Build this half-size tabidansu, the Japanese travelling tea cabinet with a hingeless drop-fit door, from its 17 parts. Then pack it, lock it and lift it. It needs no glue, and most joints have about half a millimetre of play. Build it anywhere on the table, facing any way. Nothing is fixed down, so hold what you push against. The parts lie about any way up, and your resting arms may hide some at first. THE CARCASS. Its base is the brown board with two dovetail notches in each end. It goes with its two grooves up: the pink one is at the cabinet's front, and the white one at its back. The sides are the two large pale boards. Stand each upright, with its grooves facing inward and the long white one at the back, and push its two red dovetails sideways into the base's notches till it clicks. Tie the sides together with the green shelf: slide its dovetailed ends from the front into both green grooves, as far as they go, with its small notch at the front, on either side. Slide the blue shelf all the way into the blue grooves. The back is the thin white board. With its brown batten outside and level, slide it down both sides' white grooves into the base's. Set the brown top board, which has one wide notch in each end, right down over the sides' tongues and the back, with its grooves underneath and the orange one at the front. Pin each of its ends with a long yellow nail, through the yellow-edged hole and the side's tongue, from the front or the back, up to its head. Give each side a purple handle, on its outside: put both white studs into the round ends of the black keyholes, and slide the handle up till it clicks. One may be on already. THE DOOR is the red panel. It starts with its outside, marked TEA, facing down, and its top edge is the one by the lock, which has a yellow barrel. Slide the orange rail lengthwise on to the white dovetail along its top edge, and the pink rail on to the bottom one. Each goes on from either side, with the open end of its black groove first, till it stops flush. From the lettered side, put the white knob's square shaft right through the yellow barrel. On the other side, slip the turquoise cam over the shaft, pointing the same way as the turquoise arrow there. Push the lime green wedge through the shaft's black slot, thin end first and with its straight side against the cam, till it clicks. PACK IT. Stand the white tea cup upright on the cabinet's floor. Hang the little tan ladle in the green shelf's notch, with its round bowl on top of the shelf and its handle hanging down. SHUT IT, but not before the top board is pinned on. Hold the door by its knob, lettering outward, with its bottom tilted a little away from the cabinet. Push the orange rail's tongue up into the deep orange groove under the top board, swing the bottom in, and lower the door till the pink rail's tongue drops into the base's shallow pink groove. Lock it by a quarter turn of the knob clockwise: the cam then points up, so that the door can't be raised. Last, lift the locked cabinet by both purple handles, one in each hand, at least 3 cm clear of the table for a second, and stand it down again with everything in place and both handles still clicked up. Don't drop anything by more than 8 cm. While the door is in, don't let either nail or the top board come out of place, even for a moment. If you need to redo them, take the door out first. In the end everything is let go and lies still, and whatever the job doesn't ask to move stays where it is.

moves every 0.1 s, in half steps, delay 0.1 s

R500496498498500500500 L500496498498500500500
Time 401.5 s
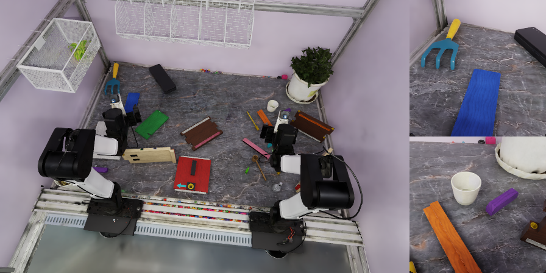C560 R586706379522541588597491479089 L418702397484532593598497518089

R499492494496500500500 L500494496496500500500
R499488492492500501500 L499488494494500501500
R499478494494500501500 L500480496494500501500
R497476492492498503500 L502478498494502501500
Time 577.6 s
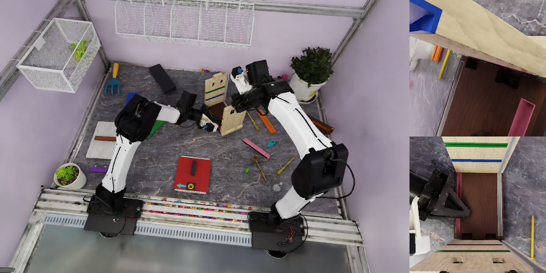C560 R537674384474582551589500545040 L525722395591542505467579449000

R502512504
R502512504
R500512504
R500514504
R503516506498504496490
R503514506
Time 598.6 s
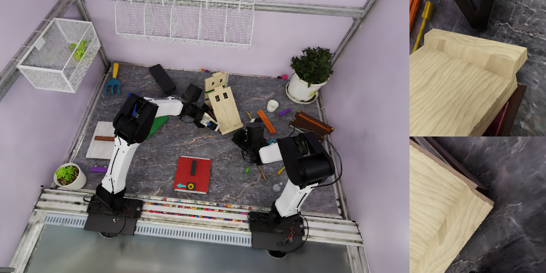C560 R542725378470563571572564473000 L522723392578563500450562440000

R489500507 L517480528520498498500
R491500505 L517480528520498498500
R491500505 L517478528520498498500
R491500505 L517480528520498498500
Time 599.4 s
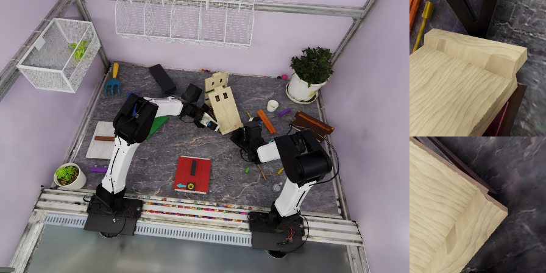C560 R541725379470562572572565474000 L522723392578563500450562440000

L517480528520498498500
L517480528520498498500
L512482519516500498500
L505486511512502499500
L500490502510504497500
L496494496506506497500
L489498491504508498500
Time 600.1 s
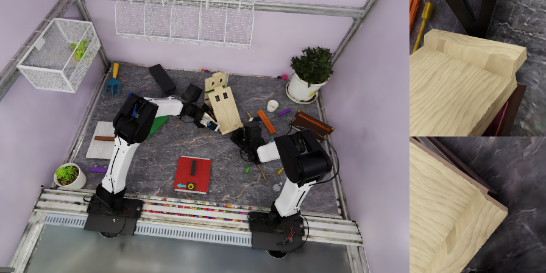C560 R541725379470562572571565474000 L522723392578562500450563441000

L484500486502508500500
L476498481498506502500
L467496476496506502500
L459486474492502503500
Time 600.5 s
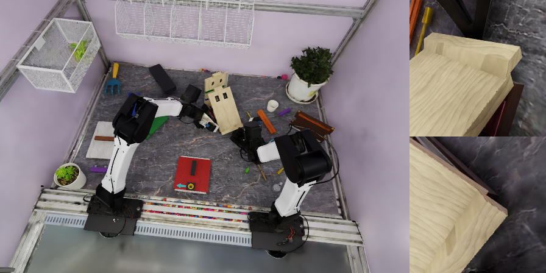C560 R541725379470562572571565474000 L521723391579561499449566444000

L454478481490498499500
L450466484485492496534
L448456488483486490534
L445456480472480487523
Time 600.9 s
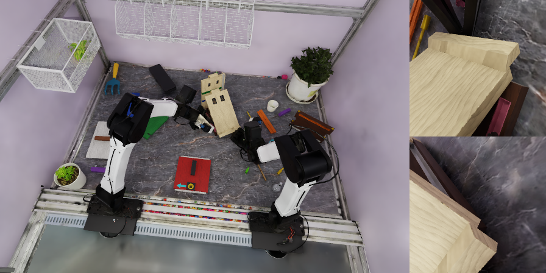C560 R541725379470562572571565474000 L516721388580559496450564441021

L451462475464476482500
L471432491471476475500
L480430498473474473500
L489426507477474470500
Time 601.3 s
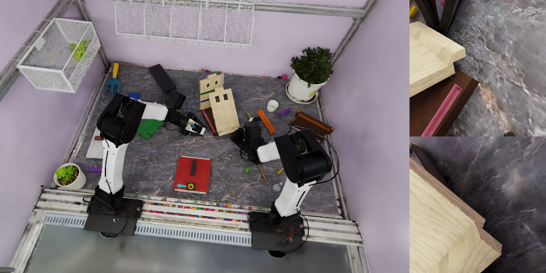C560 R541725379470562572571565474000 L506724379582557490459545420033

L493420513480474468500
L498416522482474466500
L503410528484476466500
L506406534486476463500
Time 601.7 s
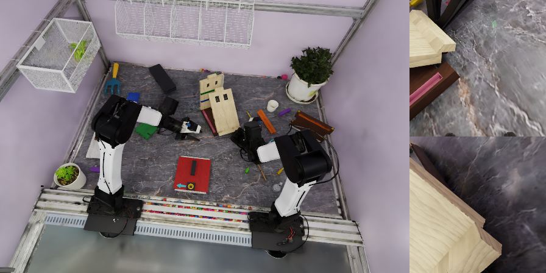C560 R541725379470562572571565474000 L501725374586550489474524406033

L508402537488476463500
L511396543492474463500
L513392547494474462500
L516388553496474460500
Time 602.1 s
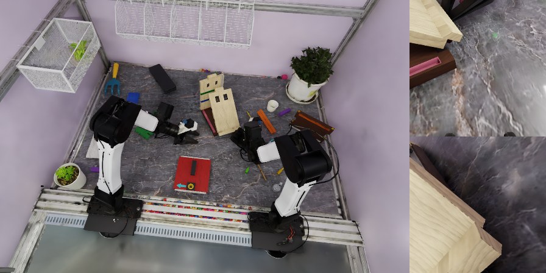C560 R541725379470562572571565474000 L499726372590543491490501401033

L517384559498472460500
L515386565498470462500
L516388567498470462500
L518390568498470462500
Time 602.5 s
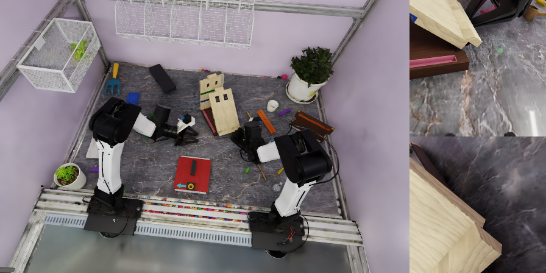C560 R541725379470562572571565474000 L499724373593536498506480402033

L518396566496468462500
L517402564494468462500
L517408564492468465500
L521408564492468463500
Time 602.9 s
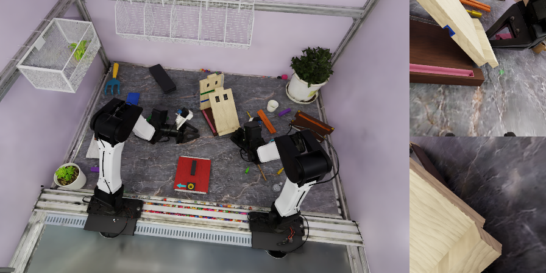C560 R541725379470562572571565474000 L500721376596529506518460410033

L523406564492468463500
L523408564490468463500
L527410559490470463500
L529414559488470463500
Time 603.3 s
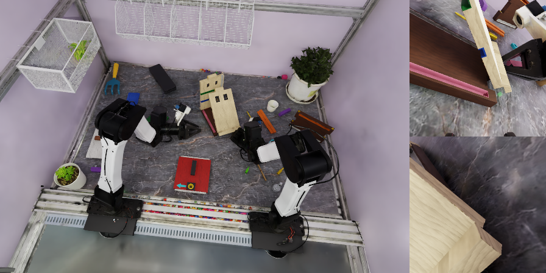C560 R541725379470562572571565474000 L501719381596522517527441424033

L531416561486470465500
L535424558488474469500
L534432553493478473500
L531436547499482476500
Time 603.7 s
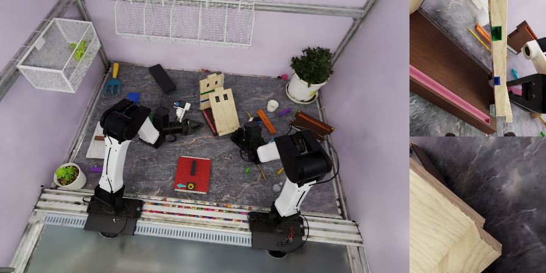C560 R541725379470562572571565474000 L504717386595518526530425441033

L527438541506488481500
L526440537510492483500
L528440535514494484500
L528440533516496484500
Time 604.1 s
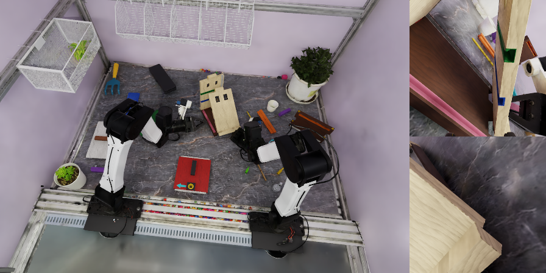C560 R541725379470562572571565474000 L507717389594516529530419449033

L527440529519496486500
L521440526521496488500
L517440524523496489500
L515440523523496489500
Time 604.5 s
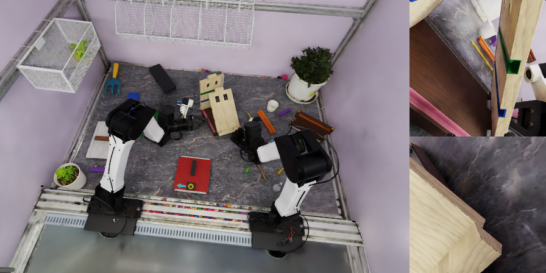C560 R541725379470562572571565474000 L509716390594516529529417452033

L514442521525498489500
L514440521525498489500
L514440521525498489500
L514440521525498489500
L512442521523498489500
L506446517523498489500
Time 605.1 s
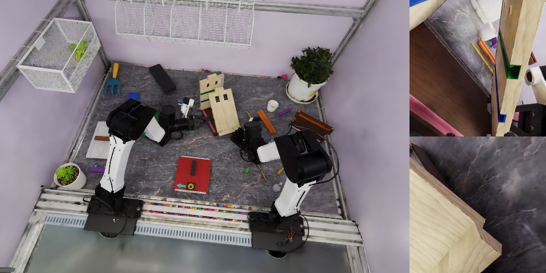C560 R541725379470562572571565474000 L510716391594516530529418451033

L502452514521498490500
L501458510517498492500
L501464506515500492500
L501472506511500495500
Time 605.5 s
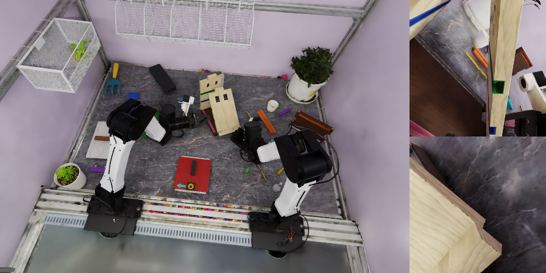C560 R541725379470562572572565474000 L511713393594512532528420447033

L500478504508500497500
L500486502
L498490500
L498492500
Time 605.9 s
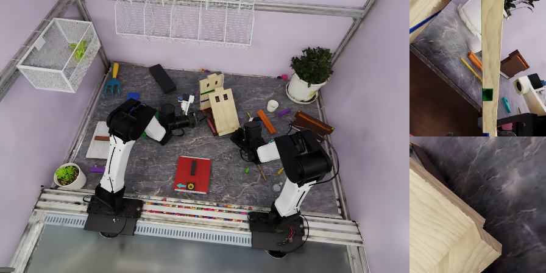C560 R541725379470562572572565474000 L511711393594509532526421444033

L498492500
hold
hold
L500506498
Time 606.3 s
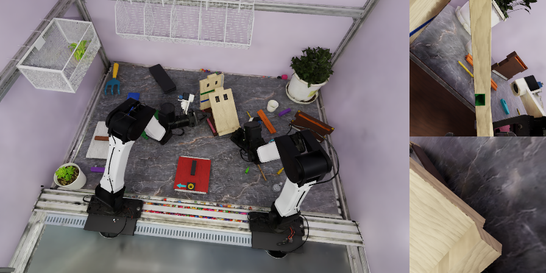C560 R541725379470562572572565474000 L511709393594508532526422443033

L500508498
L500506498
L500506498
L500506498
L512504501
L525502505498500498500
L535502506496498496500
L545504507495498492500
L530516503491498495500
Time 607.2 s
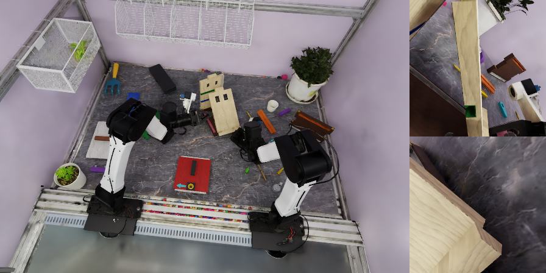C560 R541725379470562572572565474000 L514707394595506532525422442033

L527526507492498499500
L523530509492498499500
L529528509492500501500
L523530505492500501500
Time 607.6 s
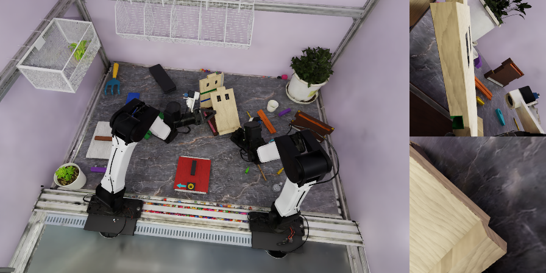C560 R541725379470562572572565474000 L518706395594504533524422442033

L522530502490500501500
L522534502490500501500
L526534501490502503500
L526536501490502503500
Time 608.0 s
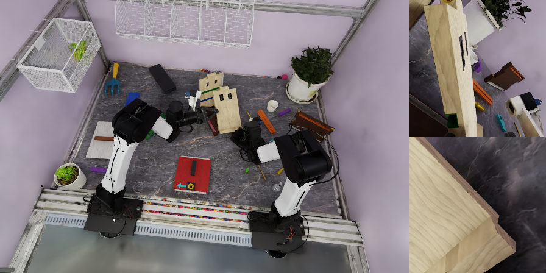C560 R541725379470562572572565474000 L520705396594504534524422442033

L524536499490502503500
L518538498490502503500
L513540494488502503500
L509540495488502503500
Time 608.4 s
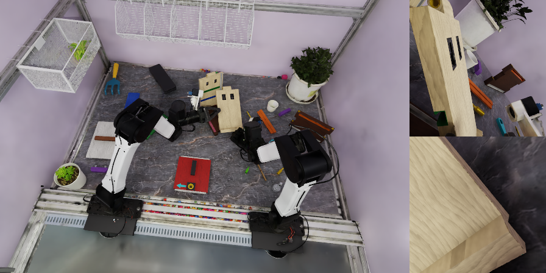C560 R541725379470562572572565474000 L522705397594503534524422442033

L508538497490502503500
L506536497490502503500
L506532497492502503500
L504518496494502501500
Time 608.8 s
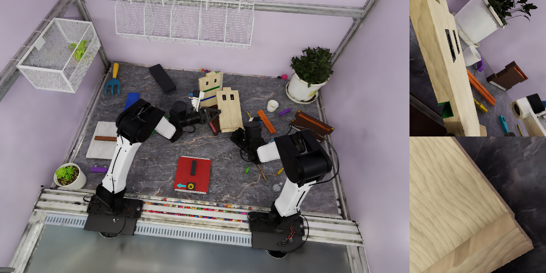C560 R541725379470562572572565474000 L523708397594505534525421444033

L504504498
L502496500
L500494500
hold
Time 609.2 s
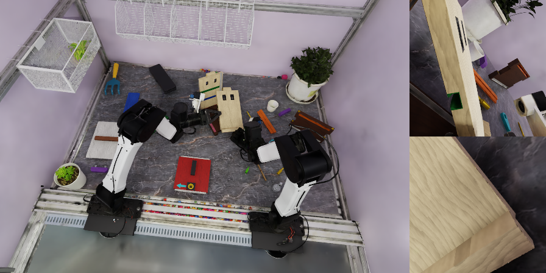C560 R541725379470562572572565474000 L523710397594506533525420446033

hold
hold
L498498498
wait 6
L500498498502500500467
L500498498502500500467
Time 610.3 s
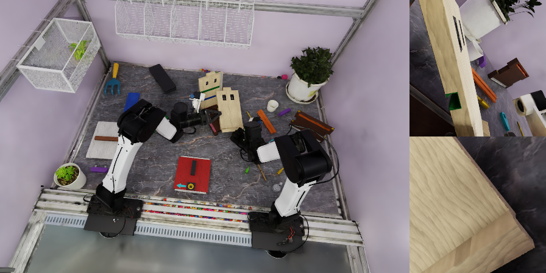C560 R541725379470562572572565474000 L523710396594506533524420446024

L498498500502498500486
L498498500
hold
hold
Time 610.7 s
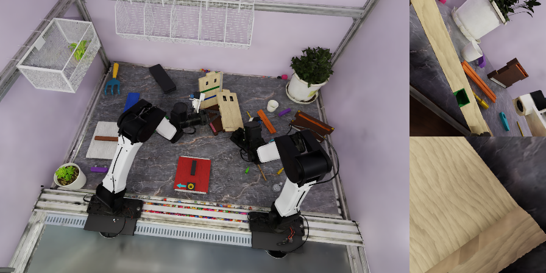C560 R541725379470562572572565474000 L523710396594506533524420445000

hold
hold
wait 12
L489496495500502500540
L479496490500502500540
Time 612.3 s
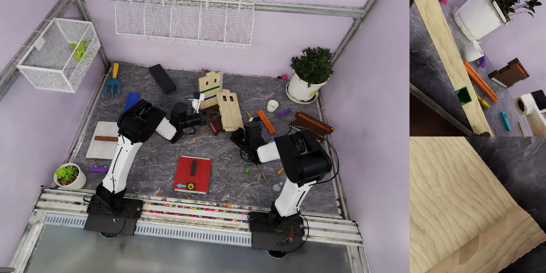C560 R541725379470562572572565474000 L523710396594506533525420445007

L479494488496502502526
L487488489492502505500
L495484492487504508500
L499494490479504512500
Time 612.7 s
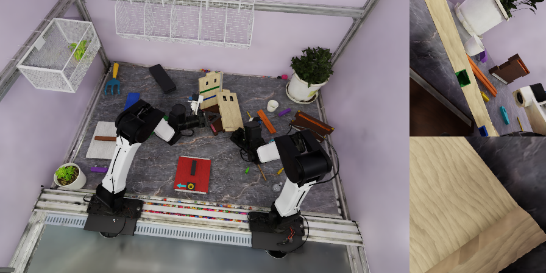C560 R541725379470562572572565474000 L521710394594509533526419447040

L502508484468506520500
L504520477461508525500
L503526473455508527500
L507526471455508527500
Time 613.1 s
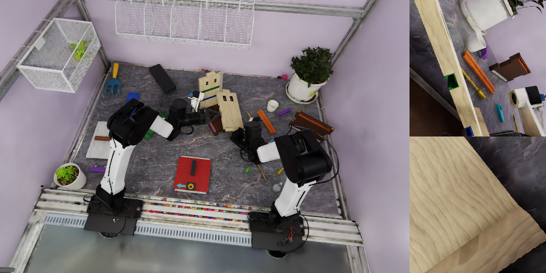C560 R541725379470562572572565474000 L521708393593518531531416455040

L509520475462508520500
L509516477464508518500
L508514479462506518500
L506508481467506514500
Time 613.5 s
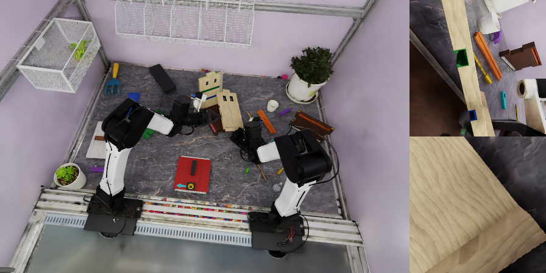C560 R541725379470562572572565474000 L522710390591532526540414468040

L508502481469506514500
L508500479469506514500
L506500483475506509500
L504496485480504504500
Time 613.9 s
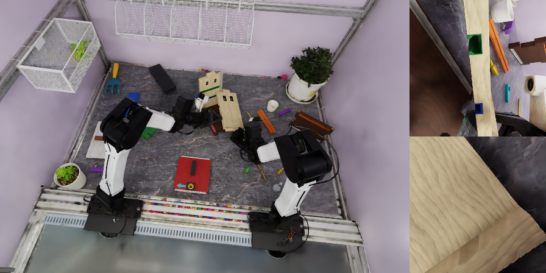C560 R541725379470562572572565474000 L523711388589541520545414477040

L501496490484504502500
L503492492488502501500
L504488496492502499500
L506484497494502497500
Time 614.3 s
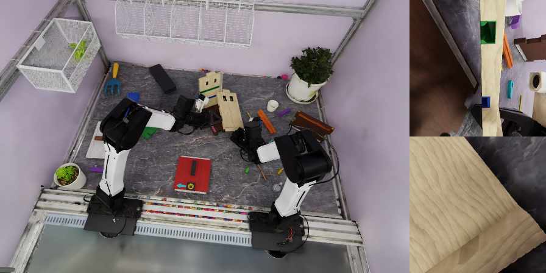C560 R541725379470562572572565474000 L522713387588545518548414481040

L506484497496502496500
L504488498
L502496498
hold
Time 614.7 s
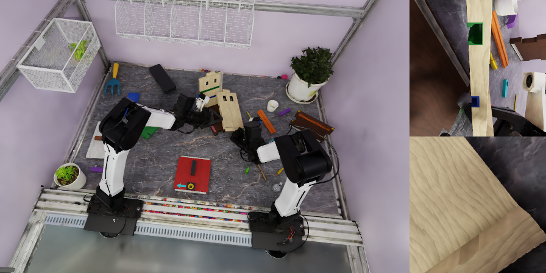C560 R541725379470562572572565474000 L523711386588544516546413482040

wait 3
L504504504
L511506505
L513508505
L513516505
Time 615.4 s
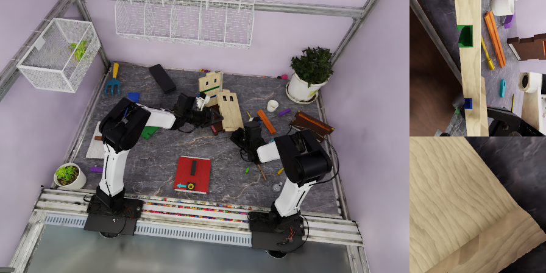C560 R541725379470562572572565474000 L524709387589543516545413482040

L512528503
L508534503
L511540505
L511544505496498504500
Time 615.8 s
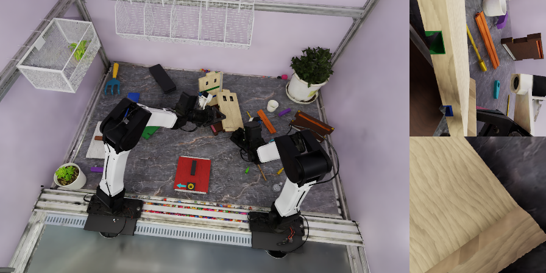C560 R541725379470562572572565474000 L526708386590541516544412480040

L509544507496496504500
L509542509496496504500
L511540511498496504500
L512538513
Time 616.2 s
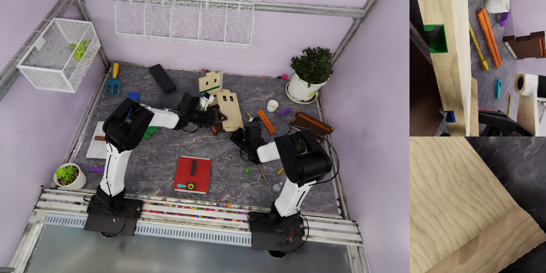C560 R541725379470562572572565474000 L528709386590542514544412481040

L511540511500496504500
L513540511498496504500
L513540511498496504500
L513540511500496504500
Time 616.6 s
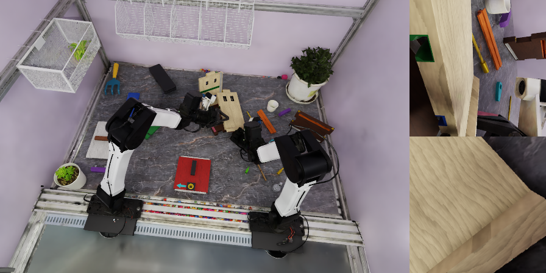C560 R541725379470562572572565474000 L530710387590542514544412481040

L513542509500494504500
L513542507498496504500
L511542505498496504500
L510540501
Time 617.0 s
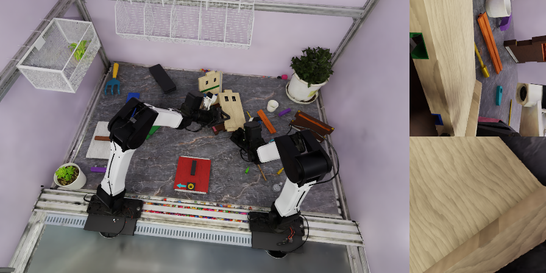C560 R541725379470562572572565474000 L531711388590542515544412481040

L508538499
L506538499
L506538499
L506536497
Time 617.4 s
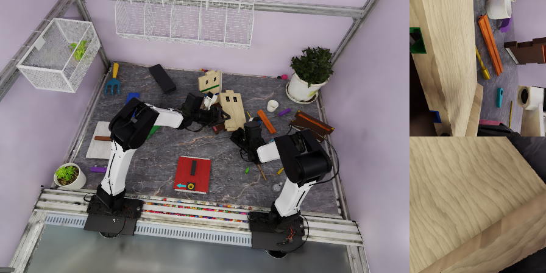C560 R541725379470562572572565474000 L532712389589542516544412481040

L504526496
L502510496
L495494507
L491490513
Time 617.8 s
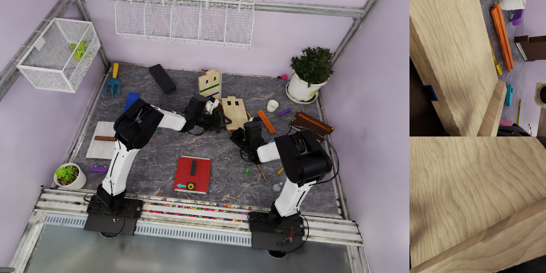C560 R541725379470562572571565474000 L534717386589544514546413483040

L491490511
L495490507
L497490506
L497492506
L496492504
L496492504
L496494504
L498494502
L498494500
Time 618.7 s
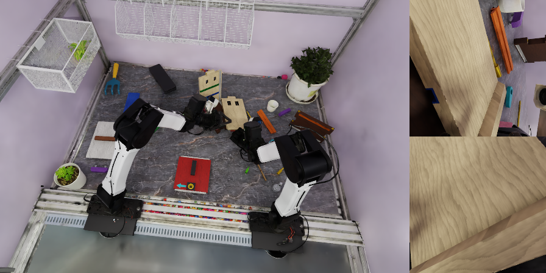C560 R541725379470562572571565474000 L533716387589544515546413482040

L500494500
L500494498
L500494498
L500494498
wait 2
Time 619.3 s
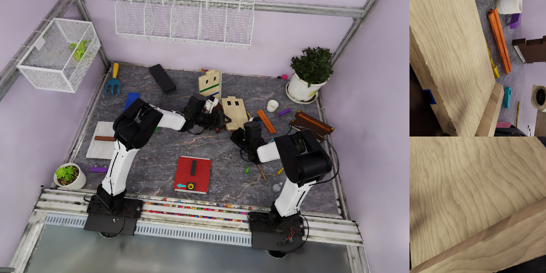C560 R541725379470562572572565474000 L533715388589543515545413482040

L500504498500500502460
L500504498500500502460
L500506498500500502482
L500504498
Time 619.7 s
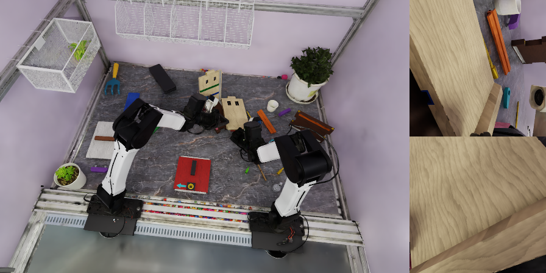C560 R541725379470562572572565474000 L533715388589543516545413482000

L500504498
L500504496
L500504496
L500504496
L500504496
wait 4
R499500492 L496492500
R500500482 L490484501500502502500
